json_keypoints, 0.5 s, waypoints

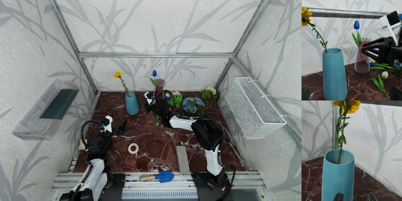R 456 97 226, 72 69 -3, 69 -71 11, 25. L 289 243 240, 88 -46 11, -46 -89 0, 94. Camera -104 56 882, 64 -1 -77, -1 -100 0
{"right": {"points": [369.2, 13.7, 230.3, 440.0, 113.1, 223.9, 471.4, 80.6, 228.9]}, "left": {"points": [183.6, 297.6, 227.8, 263.2, 191.8, 240.5, 315.8, 293.5, 240.3]}}

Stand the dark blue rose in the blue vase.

{"right": {"points": [339.2, -146.8, 228.8, 436.6, -91.0, 180.5, 452.8, -133.4, 185.9]}, "left": {"points": [183.6, 297.6, 227.6, 263.2, 191.8, 240.4, 316.0, 293.5, 240.0]}}
